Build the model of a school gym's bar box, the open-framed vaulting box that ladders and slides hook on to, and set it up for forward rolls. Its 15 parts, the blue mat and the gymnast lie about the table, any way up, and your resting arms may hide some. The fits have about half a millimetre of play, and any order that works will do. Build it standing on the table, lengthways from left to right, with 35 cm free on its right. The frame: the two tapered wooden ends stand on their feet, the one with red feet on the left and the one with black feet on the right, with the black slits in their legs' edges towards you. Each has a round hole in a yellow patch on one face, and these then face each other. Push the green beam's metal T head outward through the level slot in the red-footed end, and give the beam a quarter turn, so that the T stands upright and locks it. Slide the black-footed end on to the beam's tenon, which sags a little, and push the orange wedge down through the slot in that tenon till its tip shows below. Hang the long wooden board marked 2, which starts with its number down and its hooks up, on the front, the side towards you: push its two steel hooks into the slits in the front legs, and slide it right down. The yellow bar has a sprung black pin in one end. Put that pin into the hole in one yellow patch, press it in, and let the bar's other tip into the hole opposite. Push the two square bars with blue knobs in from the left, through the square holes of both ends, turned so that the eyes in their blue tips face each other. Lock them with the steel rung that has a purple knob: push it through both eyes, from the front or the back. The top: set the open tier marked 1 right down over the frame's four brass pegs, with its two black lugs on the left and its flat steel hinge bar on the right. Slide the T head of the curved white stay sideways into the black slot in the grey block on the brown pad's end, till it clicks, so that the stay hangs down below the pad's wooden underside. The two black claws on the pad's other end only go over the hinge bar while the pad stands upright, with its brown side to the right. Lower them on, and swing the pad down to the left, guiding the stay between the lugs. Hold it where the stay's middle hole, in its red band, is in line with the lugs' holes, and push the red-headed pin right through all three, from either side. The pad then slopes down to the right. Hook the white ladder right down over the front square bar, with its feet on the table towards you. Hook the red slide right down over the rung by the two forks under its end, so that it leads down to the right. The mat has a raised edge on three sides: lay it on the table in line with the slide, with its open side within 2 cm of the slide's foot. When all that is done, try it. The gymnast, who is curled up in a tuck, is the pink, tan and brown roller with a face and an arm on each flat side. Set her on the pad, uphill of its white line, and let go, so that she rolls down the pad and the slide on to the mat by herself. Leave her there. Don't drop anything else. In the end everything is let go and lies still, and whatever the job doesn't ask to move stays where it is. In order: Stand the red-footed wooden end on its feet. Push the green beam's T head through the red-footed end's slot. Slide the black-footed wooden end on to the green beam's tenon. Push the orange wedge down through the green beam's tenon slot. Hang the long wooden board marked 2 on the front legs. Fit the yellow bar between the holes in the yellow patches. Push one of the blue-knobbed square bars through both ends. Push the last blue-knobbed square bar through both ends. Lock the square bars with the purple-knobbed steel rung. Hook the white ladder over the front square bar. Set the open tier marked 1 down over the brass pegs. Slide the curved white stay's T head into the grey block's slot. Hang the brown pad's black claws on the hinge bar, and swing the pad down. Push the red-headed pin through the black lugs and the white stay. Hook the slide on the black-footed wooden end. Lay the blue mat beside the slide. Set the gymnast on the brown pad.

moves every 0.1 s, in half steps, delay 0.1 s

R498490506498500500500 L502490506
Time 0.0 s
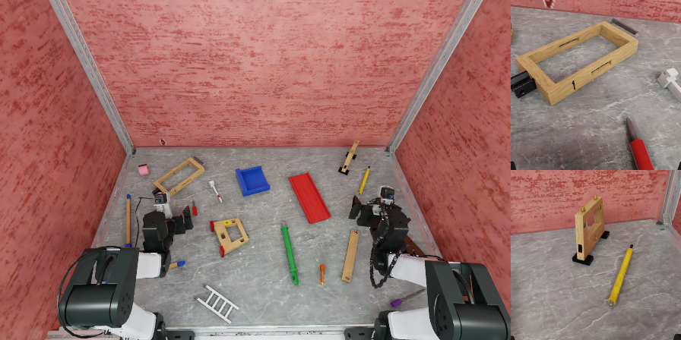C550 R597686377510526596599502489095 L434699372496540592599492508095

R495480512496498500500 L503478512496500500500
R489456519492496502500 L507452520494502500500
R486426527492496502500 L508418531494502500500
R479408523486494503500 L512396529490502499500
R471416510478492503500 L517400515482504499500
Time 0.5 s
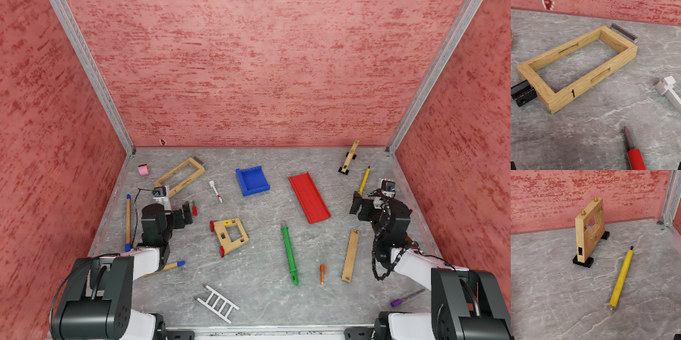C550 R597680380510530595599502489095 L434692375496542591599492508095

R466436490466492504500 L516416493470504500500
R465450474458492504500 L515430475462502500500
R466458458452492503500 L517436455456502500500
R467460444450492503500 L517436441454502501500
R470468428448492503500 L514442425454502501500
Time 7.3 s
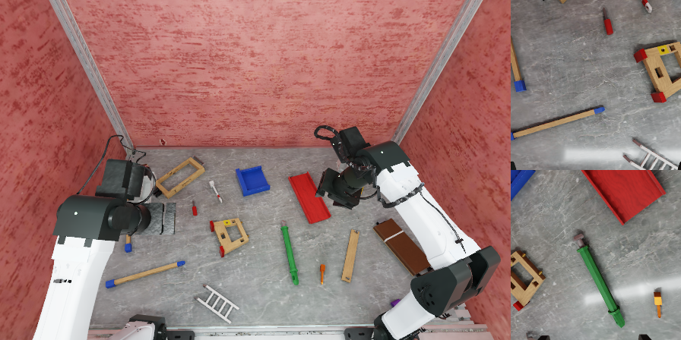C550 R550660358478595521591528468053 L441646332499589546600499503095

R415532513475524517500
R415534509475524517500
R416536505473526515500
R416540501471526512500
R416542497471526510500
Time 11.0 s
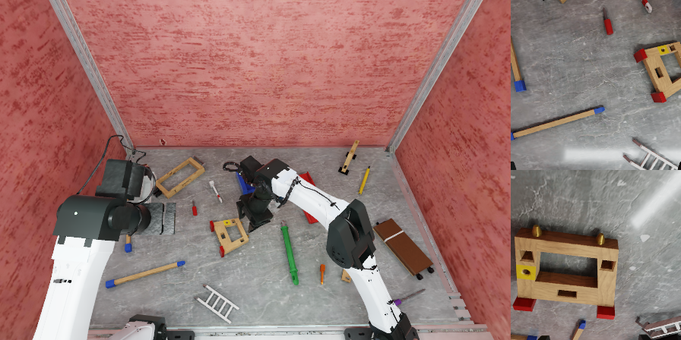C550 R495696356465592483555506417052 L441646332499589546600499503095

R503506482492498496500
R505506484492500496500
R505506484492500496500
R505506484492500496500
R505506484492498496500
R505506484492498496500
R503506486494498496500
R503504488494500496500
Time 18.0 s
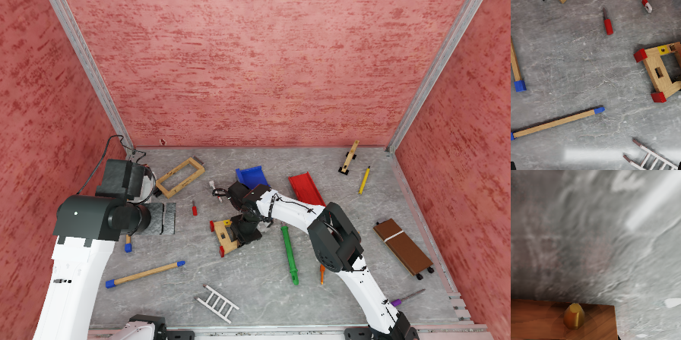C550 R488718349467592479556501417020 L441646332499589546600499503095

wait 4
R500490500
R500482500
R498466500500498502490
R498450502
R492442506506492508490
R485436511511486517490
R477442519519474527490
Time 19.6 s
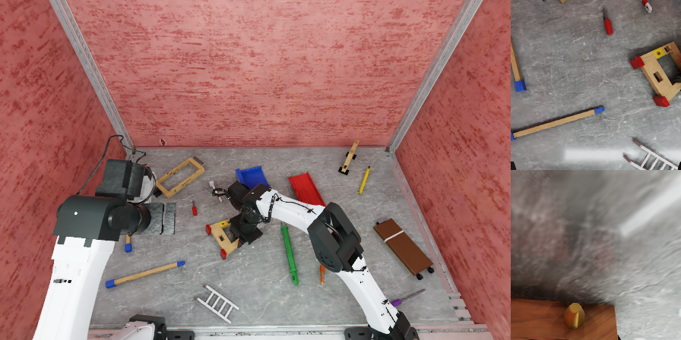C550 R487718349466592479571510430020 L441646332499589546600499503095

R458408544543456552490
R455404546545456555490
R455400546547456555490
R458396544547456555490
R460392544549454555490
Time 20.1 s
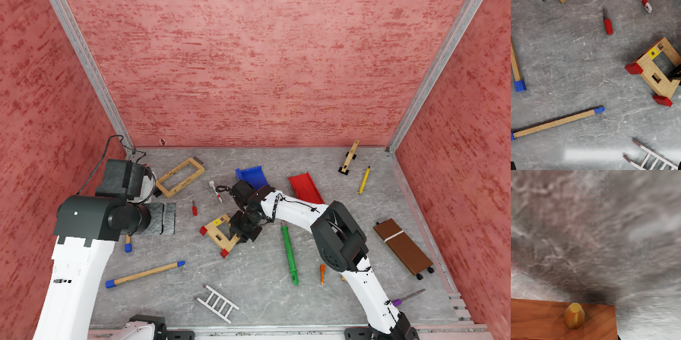C550 R485717352457589483581530449020 L441646332499589546600499503095

R458390542551454555490
R460386542553456555490
R460382540553456555490
R460380540555456555490
R460378540557456555490
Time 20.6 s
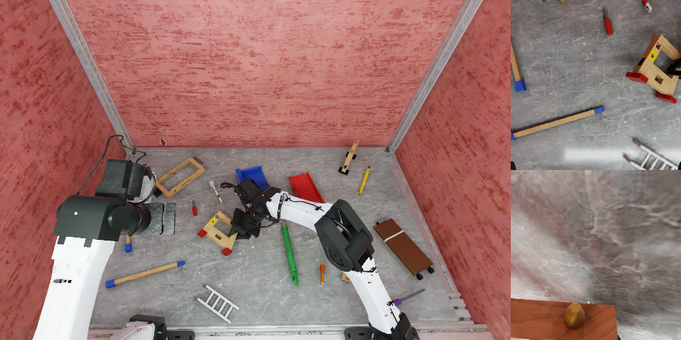C550 R483715356446583488583552479020 L441646332499589546600499503095

R462376538559456555490
R464374536559456555490
R464374536561458553490
R466372536563458554490
R468374534563458552490
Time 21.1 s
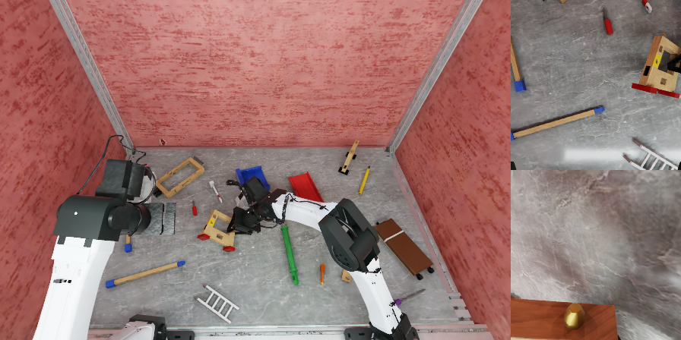C550 R481712358436576493576565510020 L441646332499589546600499503095

R470374532565458552490
R474374533565460550490
R476376531567460550490
R478378531569462550490
R480378529569462548490
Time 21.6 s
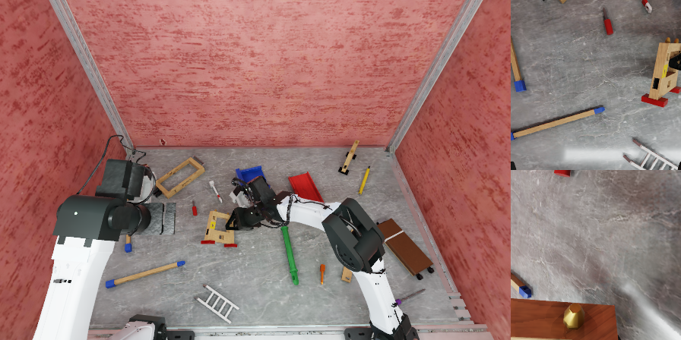C550 R480709360427568496560568541020 L441646332499589546600499503095

R482380529572464546490
R484384529572466546490
R489386525574466544490
R491390526574466544490
R493394526574468542490
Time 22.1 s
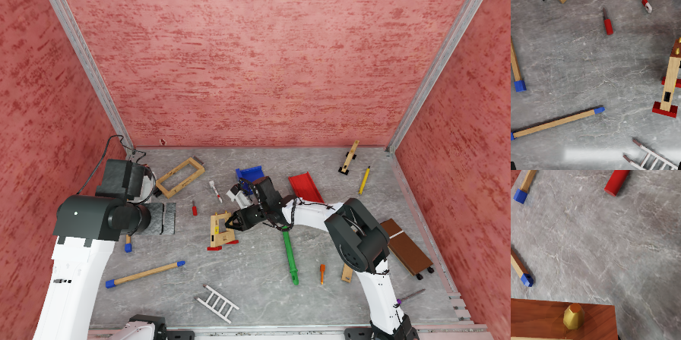C550 R479706361419559498543561566020 L441646332499589546600499503095

R497396524574470540490
R499400522576472540490
R501404520576472538490
R503410518576472536490
R507414518576474536490
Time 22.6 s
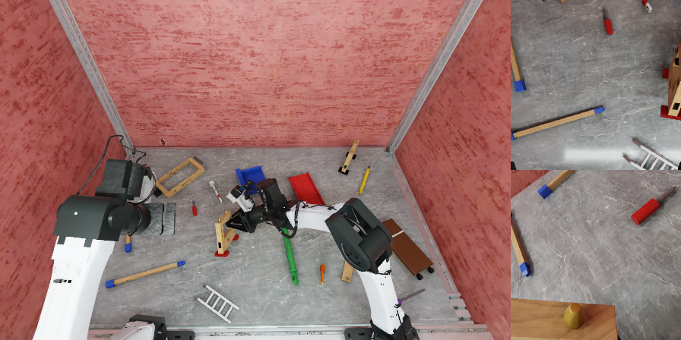C550 R479703362412547500521540589020 L441646332499589546600499503095

R509420517576476534490
R511426515576476534490
R511430513572478532490
R511434511568480530490
R507434512555484527490
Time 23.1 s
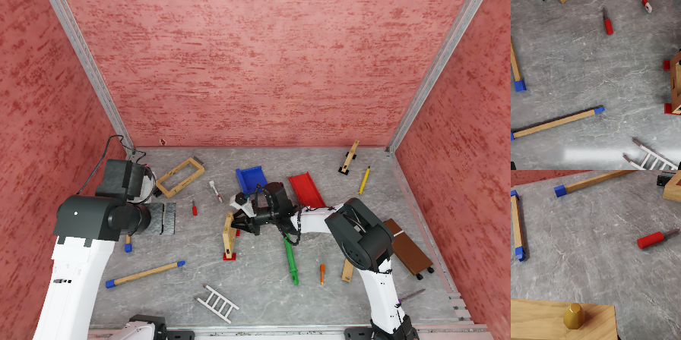C550 R481702362407538501505510599020 L441646332499589546600499503095

R505436510547486525490
R504438508543486524490
R502438508535488522490
R500438506529490522490
R498438508523490521490
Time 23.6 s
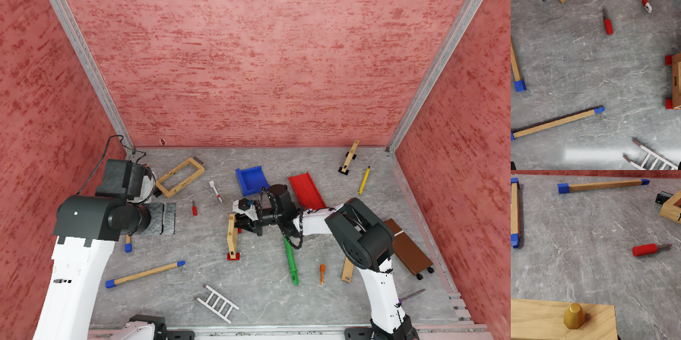C550 R482702362406535503500493600020 L441646332499589546600499503095

R500440506519492521490
R500440506517492519490
R500442506517492519490
R500442508517492519490
R500442508517492519490
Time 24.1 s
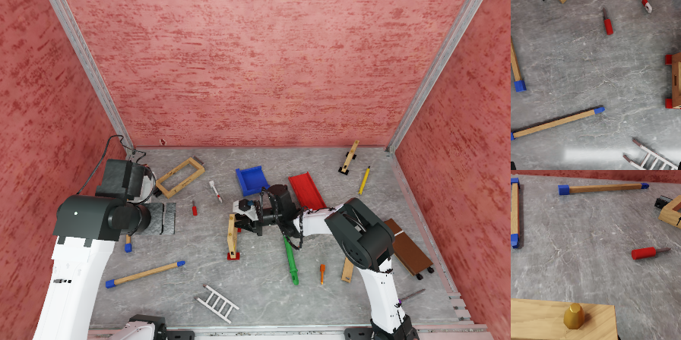C550 R482702362406534503500491600020 L441646332499589546600499503095

R500442508517492519490
R500442508517492519490
R498442508517492519490
R498446506515494517490
R496452504513496513490
R494458502511496511490
R496458502511496511490
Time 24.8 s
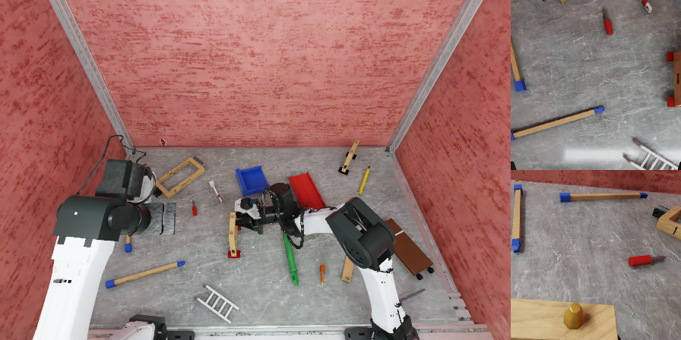C550 R483700362405531502498489599020 L441646332499589546600499503095

R496458502511496511490
R496460502511498511490
R496458504511498511490
R496460504509498511490
R496460504509498511490
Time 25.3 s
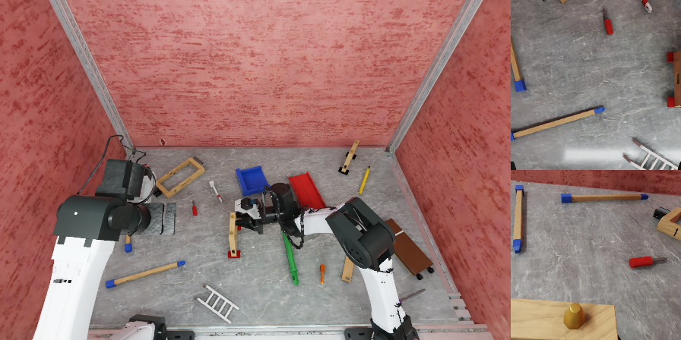C550 R483700362405530501498488599020 L441646332499589546600499503095

R496460504509498511490
R496460504509498511490
R496460504509498511490
R496460504509498511490
R496464504510498509490
R498468504506500506490
R498460506508500506490
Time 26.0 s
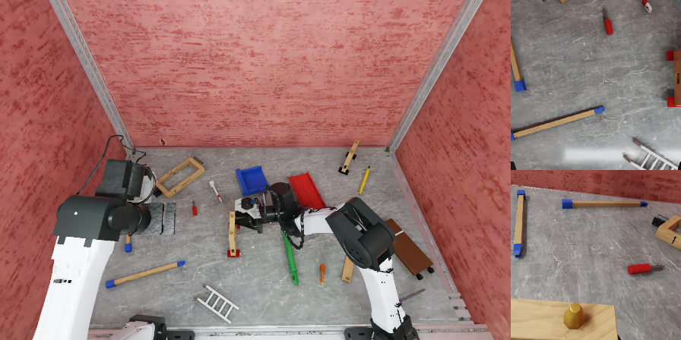C550 R482698362404528501497486599020 L441646332499589546600499503095

R498450508510500509490
R498450506510500509490
R498452506510500509490
R498462506506500506490
R498474504
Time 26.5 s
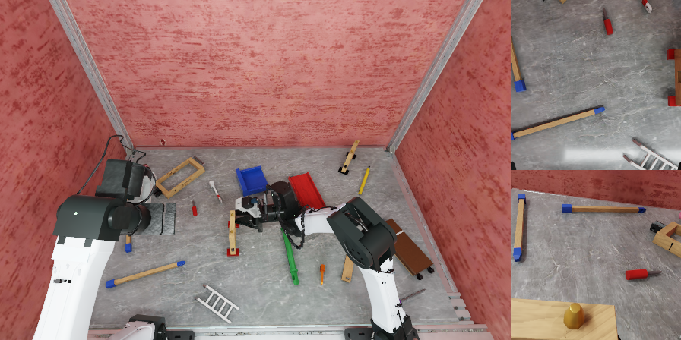C550 R482696362403526501497484599020 L441646332499589546600499503095

R500484504502502502490
R500490502500502500490
R500492502
R500492502
R500492502
R500492502
R500492502
R500492502
R500492502
R500492502
R500492502
R500494502
R500496502
hold
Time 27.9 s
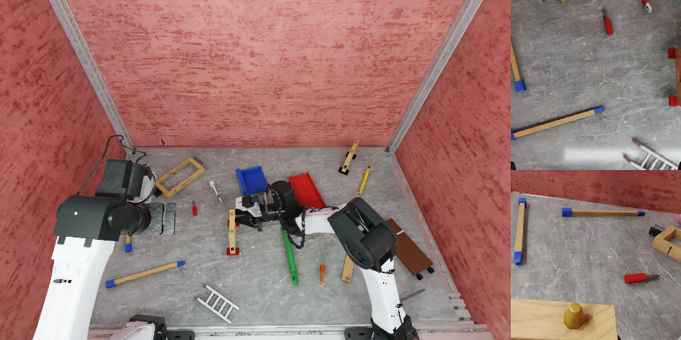C550 R482695362403525501497484599020 L441646332499589546600499503095

hold
hold
hold
hold
hold
hold
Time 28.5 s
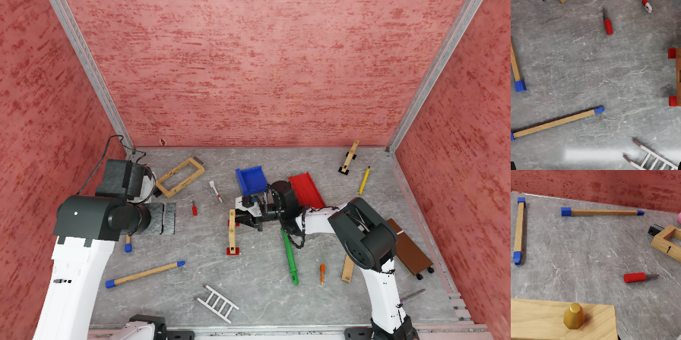C550 R482695363403526501497484599020 L441646332499589546600499503095

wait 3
R502512500
R502522498
R502524498
R504532498
R504538498500500498490
R506544498
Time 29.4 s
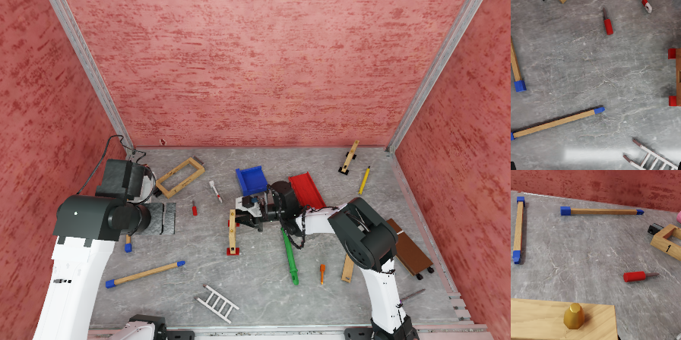C550 R482695363403526502497484599020 L441646332499589546600499503095

R506546498
R504548500
R504552500
R504556500
R504562500
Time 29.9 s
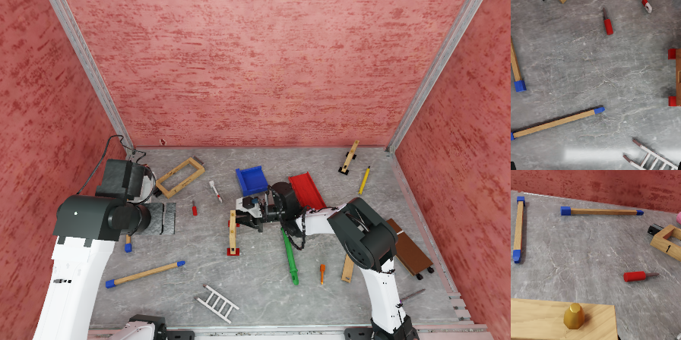C550 R483696362403525502498483599020 L441646332499589546600499503095

R504558500
R504554500
R504548500
R504544500
R504546498
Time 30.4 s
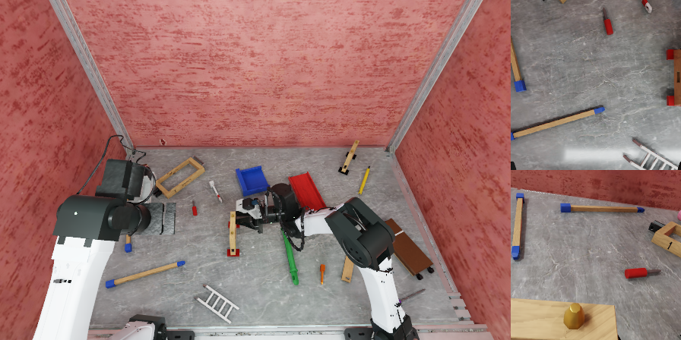C550 R483698363403525502498483599020 L441646332499589546600499503095

R504546498
R504546500
R506546498
R504546498
R506546500
R504546500
R504546500
R504546498
R504546500
R504546498
R504546500
R504546500
R504546500
R504546500
R504546500
R504542498
R504524498
R504506500
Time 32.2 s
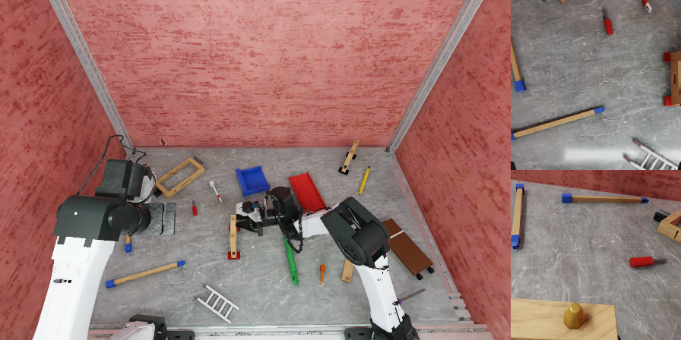C550 R483703362404527501497485599020 L441646332499589546600499503095

hold
hold
R502500500502500500528
R502500500502500500528
R502500500502500500523
R502506498
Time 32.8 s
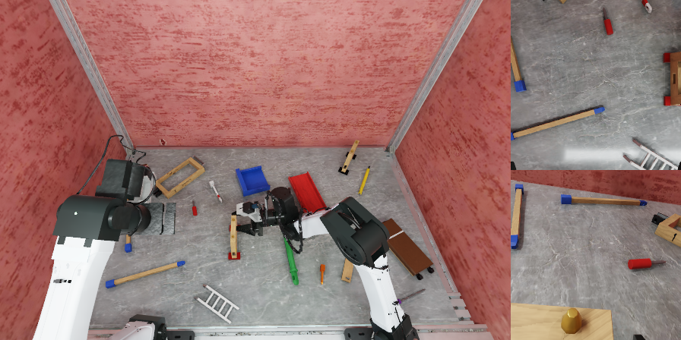C550 R483702362403525502497483598046 L441646332499589546600499503095

R502508496
R502510496
R508510496
R514508497494500496500
R530504496496500496500
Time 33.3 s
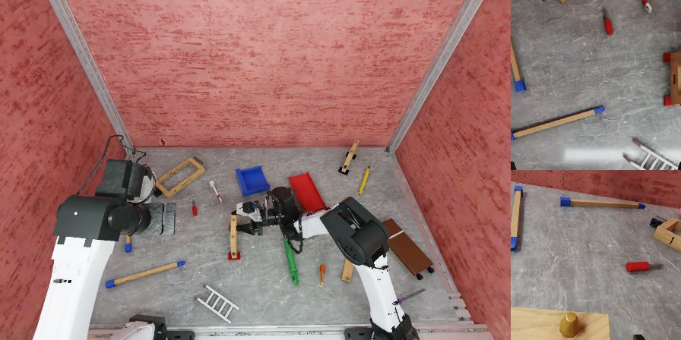C550 R483702363403525502498481598046 L441646332499589546600499503095

R542498496
R550480493
R548452493
R537418484500500500500
R525402475496500500500
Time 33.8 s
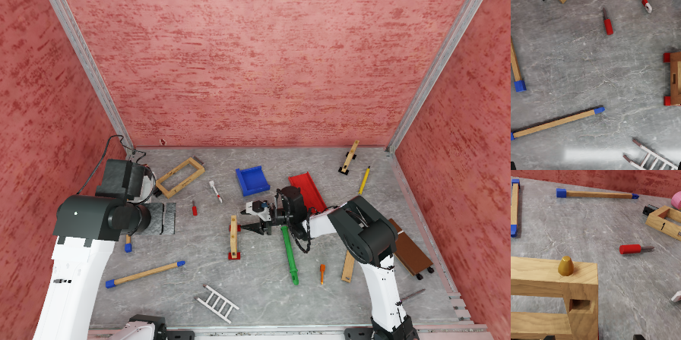C550 R491701364404526505500482598046 L441646332499589546600499503095

R512396461484506493500
R505398454475512489500
R503424444461522482500
R500452434453528477500
R504492434445532473500
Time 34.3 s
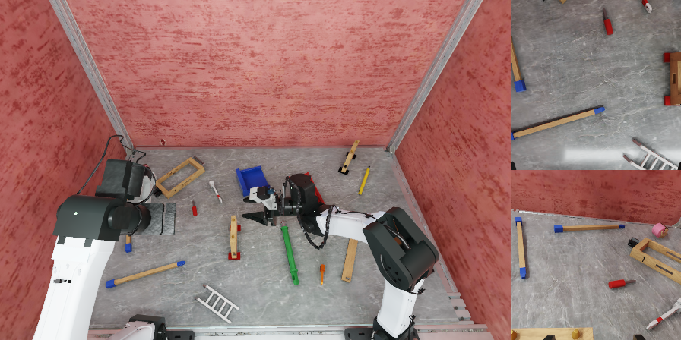C550 R493676359404524510506484598046 L441646332499589546600499503095

R511518443442536469500
R521536449444540469500
R525544449446542467500
R529548450450542469500
R533546452454544469500
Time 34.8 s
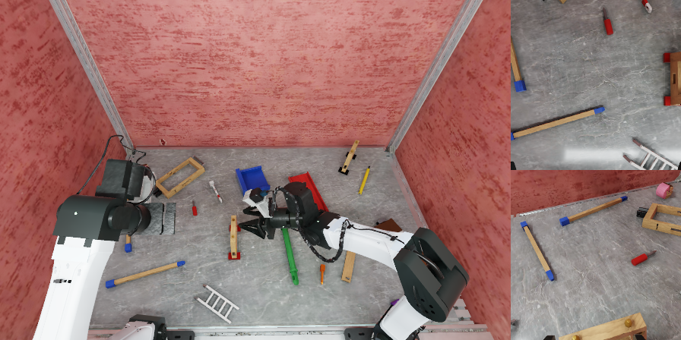C550 R492675349410540519524509597046 L441646332499589546600499503095

R539552454456546470500
R543554454458546470500
R549556455462548470500
R554558457466548468500
R562560457470550468500
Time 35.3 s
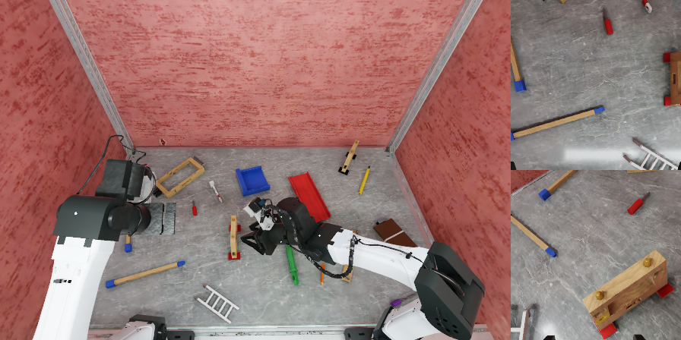C550 R496682340423557528549524584046 L441646332499589546600499503095

R566558460474552469500
R574560460478554469500
R578558462482554467500
R584554465486556467500
R590552467492558467500
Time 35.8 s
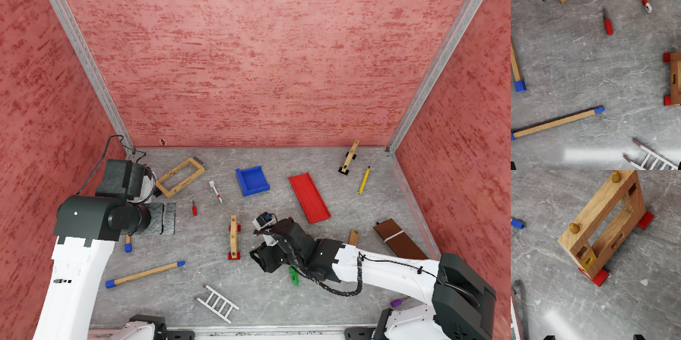C550 R505691332441572537572526564046 L441646332499589546600499503095

R598548471498558470500
R606544474504560470500
R605536482510558470500
R599526487514552473500
R589518493515544477500
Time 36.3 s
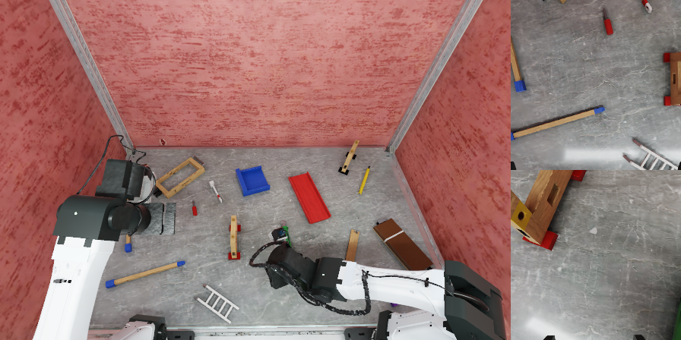C550 R517699326465579550591516539046 L441646332499589546600499503095

R584512497517538479500
R576508496517532481500
R568506498517526481500
R562504499517522483500
R558502499515518483500
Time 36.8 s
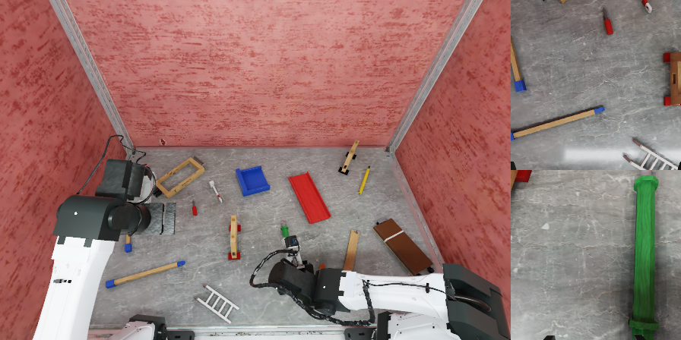C550 R525701324479577561597509523046 L441646332499589546600499503095

R556502499515516483500
R554500497515516483500
R554500497515514483500
R550500499513512483500
R544500500511508483500
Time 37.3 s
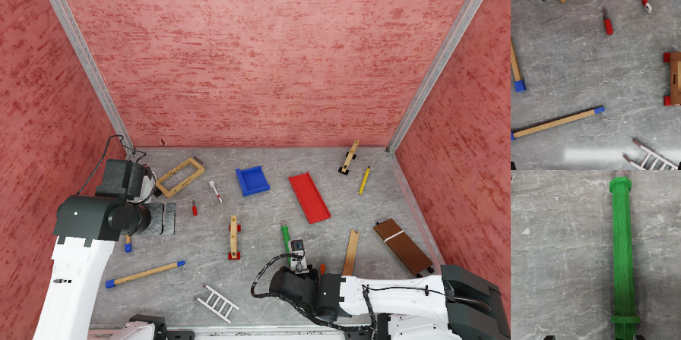C550 R528702324484574566598507516046 L441646332499589546600499503095

R538498500509506484500
R536498500509504484500
R536498498507504482500
R534498498507502482500
R534498498507502484500
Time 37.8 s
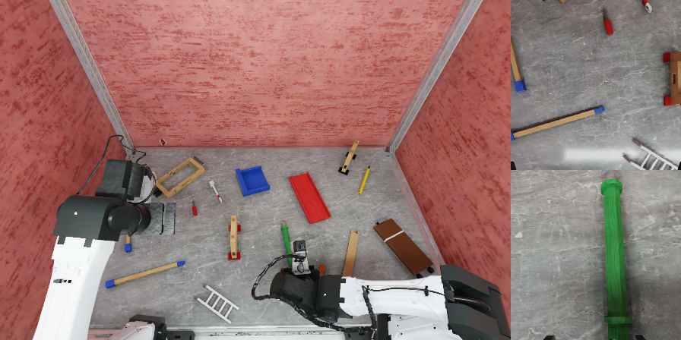C550 R530702324486573567599506513046 L441646332499589546600499503095

R532498500507502484500
R532498500507502484500
R532498500507502484500
R532498500507502484500
R532498500507502484500
R530498500505502484500
R524500499505502488500
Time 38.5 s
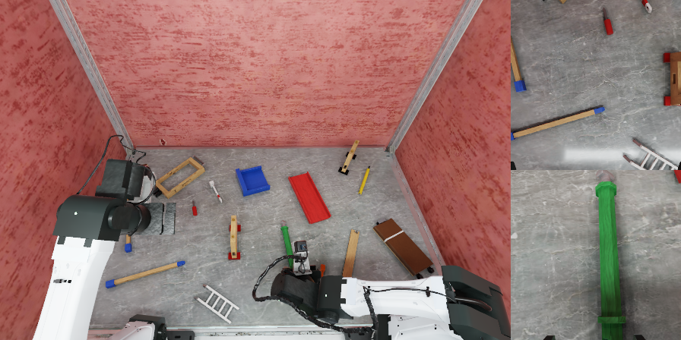C550 R532701324488572569599504513046 L441646332499589546600499503095

R516502499503502490500
R510502499500500494500
R508502498
R506502498
R506502498
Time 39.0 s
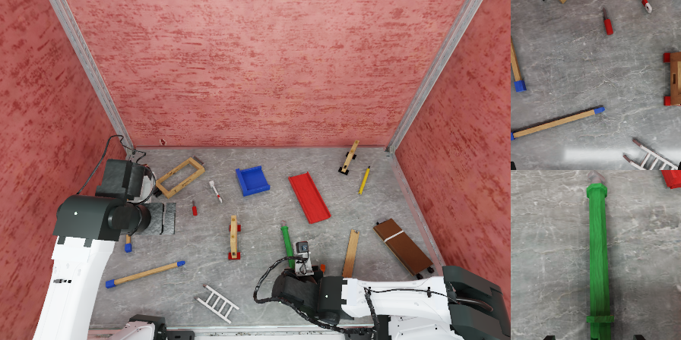C550 R533701324491571570599500513046 L441646332499589546600499503095

R506502498
R506502498
R506502498
R504500498
R504500500
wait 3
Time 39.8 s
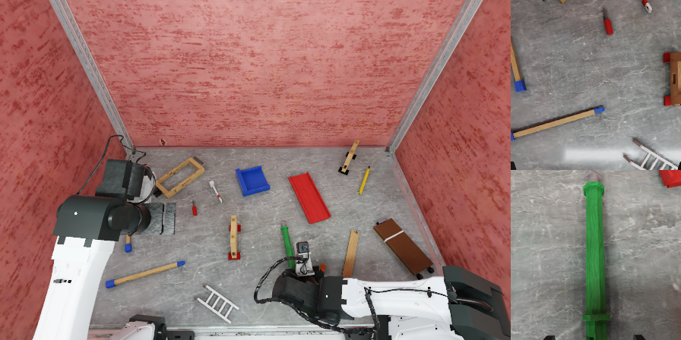C550 R534701324492572569599499513046 L441646332499589546600499503095

hold
R499518520
R496538540
R491554556
R483560555
R474546541498492504500
R466534534498492508500
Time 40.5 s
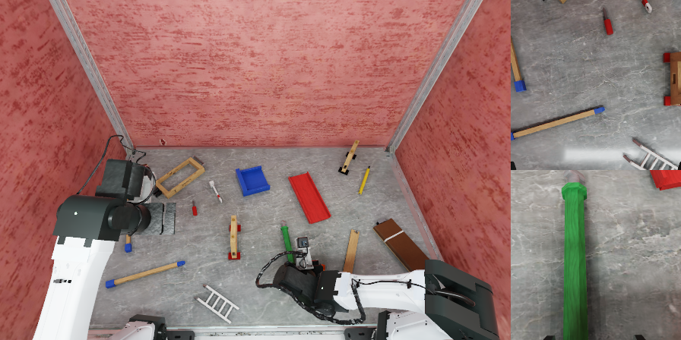C550 R537709331497571570599495510046 L441646332499589546600499503095

R466528530497492510500
R473526525498494508500
R477526521498494508500
R479524517498494508500
R481526517496494506500
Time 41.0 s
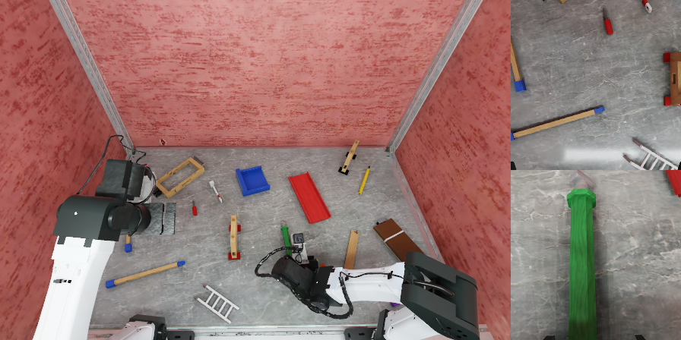C550 R535713336495571571599496511046 L441646332499589546600499503095

R481520511496494506500
R481520511496494506500
R483520511496496506500
R485524515496496506500
R485524513496496506500
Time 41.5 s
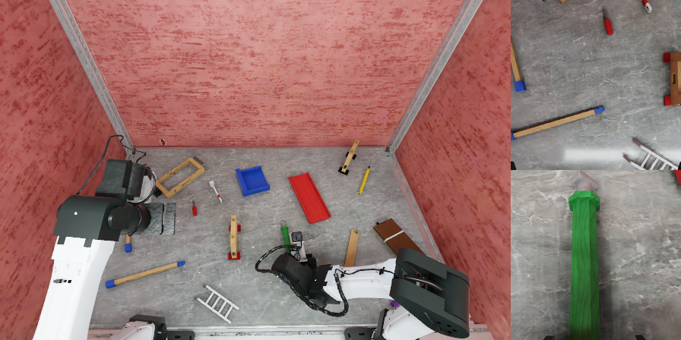C550 R534715338494571571599496512046 L441646332499589546600499503095

R483518509496496506500
R484514505496496506500
R486512503496496506500
R486510503496496506500
R488512503496496504500
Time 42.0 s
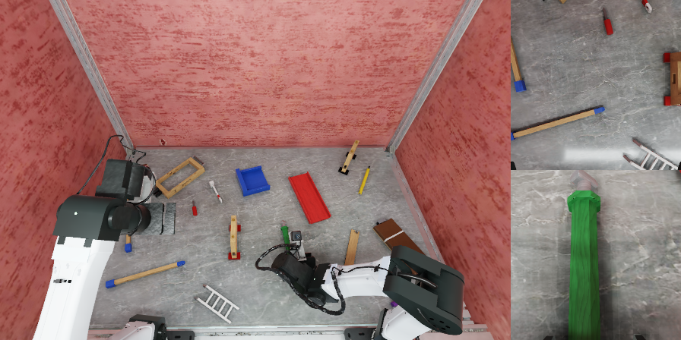C550 R534716339494571571599496512046 L441646332499589546600499503095

R488512501496496504500
R488512501496496506500
R488512501496498506500
R488512501496498506500
R488512501496498504500
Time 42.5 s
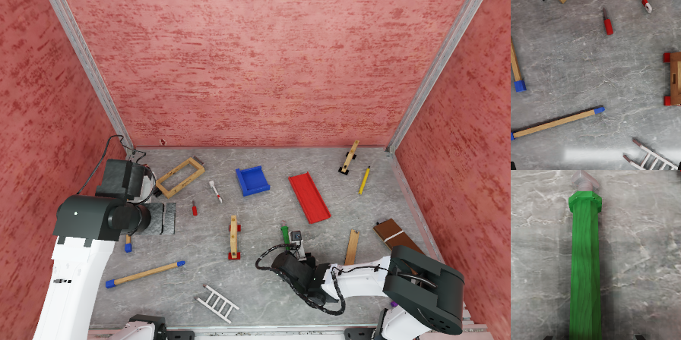C550 R534716339494571571599496512046 L441646332499589546600499503095

R488512501496498504500
R488512501496498504500
R488510503496498506500
R488510501496498504500
R488508503498498506500
R488506503498498506500
R488504503498498506500
R490506501
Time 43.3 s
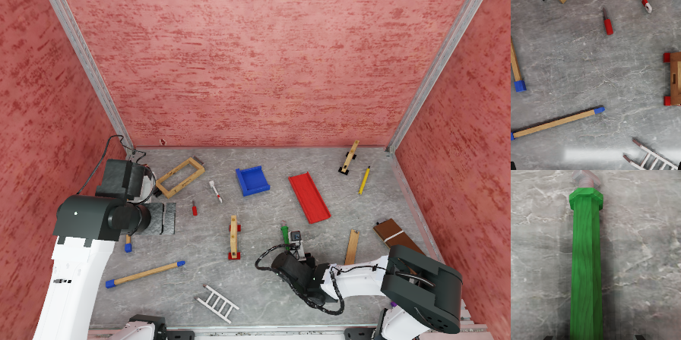C550 R533717339494571570599496513046 L441646332499589546600499503095

R490506501
R490506501
R490506501
R490506501
R490506501
R492504502
R494502504
R496500504
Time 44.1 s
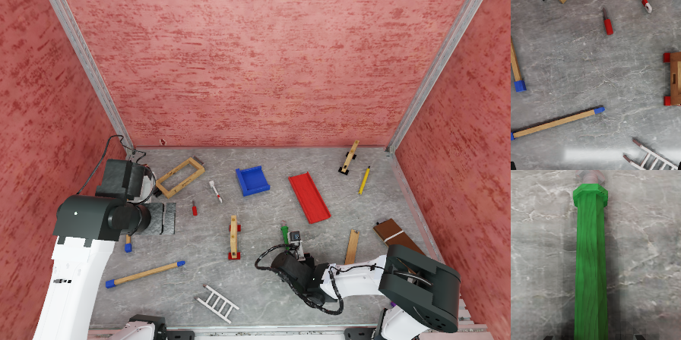C550 R533718339492572569599498513046 L441646332499589546600499503095

R496500502
hold
hold
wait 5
R498498502500500500460
R498498502500500500460
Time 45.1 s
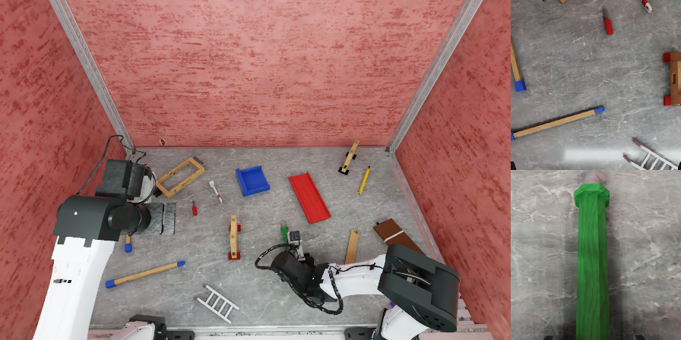C550 R532718339492572569599499513036 L441646332499589546600499503095

R498498502500500500473
R500498502500500500482
R500498502500500500482
R500498502500500500482
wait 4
R498490500 L500500500498500500460
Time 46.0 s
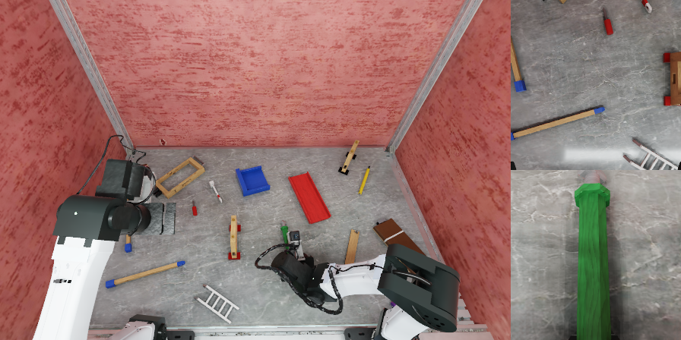C550 R532718340492572569599498514018 L441646332499589546600499503095

R498482500 L500500500498500500460
R500462498502498500490 L500500500498500500470
R502444496 L500500500498500500491
R508420492508490496490 L500500500498500500494
R511408491512482493490
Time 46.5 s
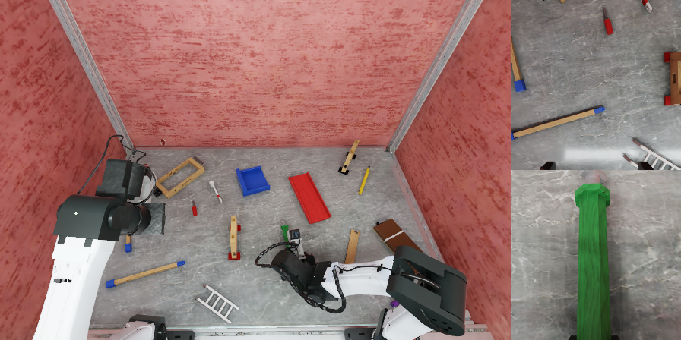C550 R532714339491572569599499514018 L441646332499589546600499503047

R521410487515472485490
R527416485517466477490
R527432489520460471490
R527450491520456465490
R522468499518454461490
